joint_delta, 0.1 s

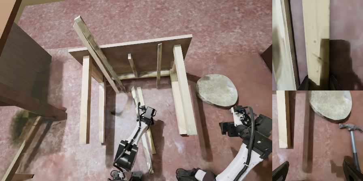R joints -41 91 112 -89 -18 -38, 272 -391 312, 48 -1 -87, 0 -100 1, 92. L joints -26 115 76 -40 -8 -33, 377 65 14, 24 4 -97, 15 -99 0, 32. Camera 142 -3 1150, 40 11 -91, -3 -99 -14

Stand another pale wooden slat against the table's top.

L502490506484500502468
